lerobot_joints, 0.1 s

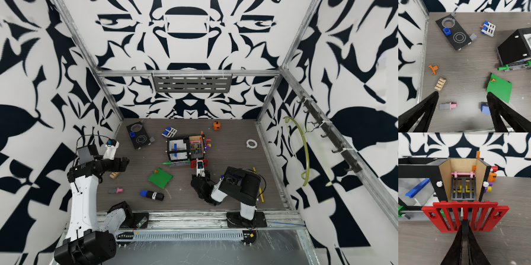R joints 63 104 23 54 54 22, 273 -62 72, 96 11 -27, 12 -99 2, 8. L joints 24 53 54 -56 17 24, 239 353 210, 62 -5 -78, -10 -100 -1, 89. Camera -129 -46 891, 63 -2 -77, -1 -100 1
{"right_j1.pos": 63.3, "right_j2.pos": 103.8, "right_j3.pos": 23.2, "right_j4.pos": 53.9, "right_j5.pos": 53.6, "right_j6.pos": 21.7, "right_grip.pos": 9, "left_j1.pos": 23.9, "left_j2.pos": 52.9, "left_j3.pos": 53.7, "left_j4.pos": -55.8, "left_j5.pos": 17.3, "left_j6.pos": 23.9, "left_grip.pos": 98}

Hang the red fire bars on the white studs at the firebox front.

{"right_j1.pos": 62.6, "right_j2.pos": 98.9, "right_j3.pos": 24.9, "right_j4.pos": 46.8, "right_j5.pos": 52.6, "right_j6.pos": 21.1, "right_grip.pos": 0, "left_j1.pos": 23.9, "left_j2.pos": 52.9, "left_j3.pos": 53.7, "left_j4.pos": -55.8, "left_j5.pos": 17.3, "left_j6.pos": 23.9, "left_grip.pos": 99}
